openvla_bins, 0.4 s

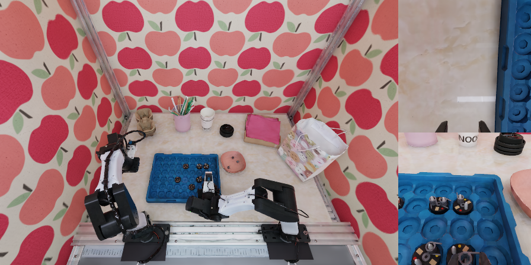R 46 243 862, 1 -49 87, 100 -1 -2, 16. L -319 178 834, 0 43 90, 100 2 -1, 26. Camera 875, 0 -63 -78

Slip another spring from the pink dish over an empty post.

128 127 130 128 128 128 26 128 128 128 128 128 128 72
